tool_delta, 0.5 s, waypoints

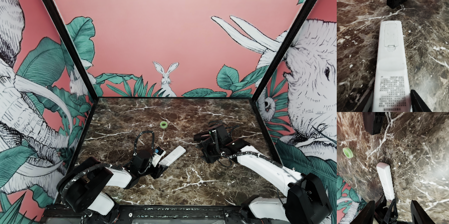R 159 779 383, -43 84 34, 44 52 -73, 49. L -31 873 354, 65 62 44, 67 -19 -72, 48. Camera 903, 0 77 63, 100 0 0

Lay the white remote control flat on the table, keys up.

R491457472575472495530 L566519482473503432456
